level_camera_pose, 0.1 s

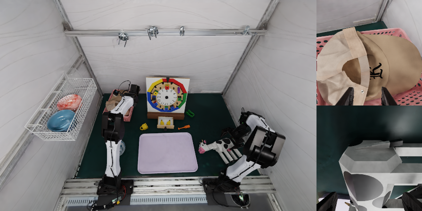R 452 804 357, -29 95 -11, 36 0 -93, 90. L -278 741 659, -66 60 46, 41 -23 88, 35. Camera 881, 0 77 64, 100 0 0
R613701339471595489536500407090 L430685415434560546541477588035

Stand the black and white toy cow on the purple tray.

R612704339471595490535501406090 L430685415434560546541477588036
